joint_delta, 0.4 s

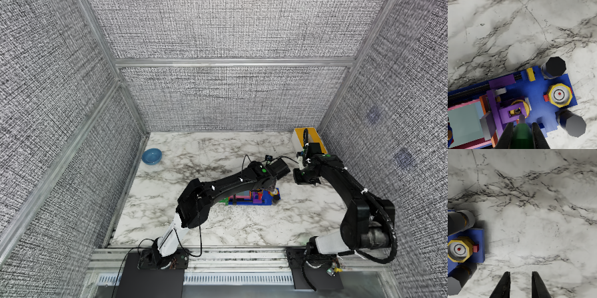R joints 1 84 63 -55 -2 0, 303 -297 122, 24 3 -97, 2 -100 -3, 20. L joints -62 126 114 -55 -18 -40, 289 -123 137, 45 -17 -88, -31 -95 3, 17. Camera -138 52 897, 64 0 -77, 0 -100 -1

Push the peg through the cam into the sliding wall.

R497485510482519501501 L502499486497490492494
